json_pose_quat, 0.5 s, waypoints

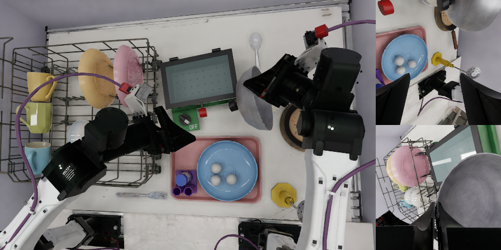R 433 -242 289, 59 57 -57, -17 -60 -78, 3. L 310 -73 288, 34 -67 -66, -1 -70 71, 71. Camera 288 -206 876, 8 19 -98, 0 -98 -19
{"right": {"position": [0.433, -0.242, 0.289], "rotation": [0.394, -0.859, 0.213, -0.248], "gripper": 0.003}, "left": {"position": [0.310, -0.073, 0.288], "rotation": [0.381, 0.909, 0.060, 0.160], "gripper": 0.071}}

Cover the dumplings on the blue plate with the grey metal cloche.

{"right": {"position": [0.421, -0.222, 0.299], "rotation": [0.503, -0.794, 0.326, -0.103], "gripper": 0.000}, "left": {"position": [0.334, -0.075, 0.341], "rotation": [0.465, 0.857, 0.068, 0.209], "gripper": 0.072}}
